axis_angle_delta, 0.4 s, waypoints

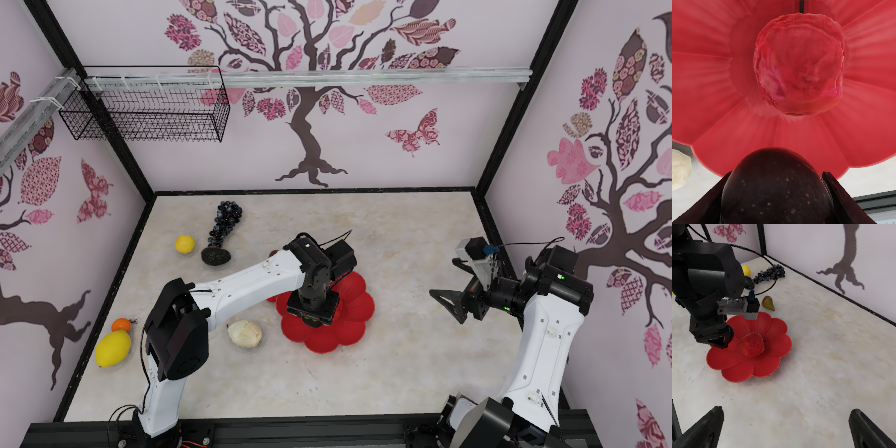R 236 -286 274, 58 68 -44, 75 -66 -2, 92. L 241 -13 100, 1 0 -100, -33 -94 0, 58. Camera -126 -54 888, 64 -1 -77, -2 -100 0

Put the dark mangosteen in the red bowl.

right rotation: -0.76 0.64 -0.06 0.1; gripper: 9.3
left position: -0.7 -1.2 -4.4; rotation: 0.31 0.57 0.76 1.8; gripper: 5.3
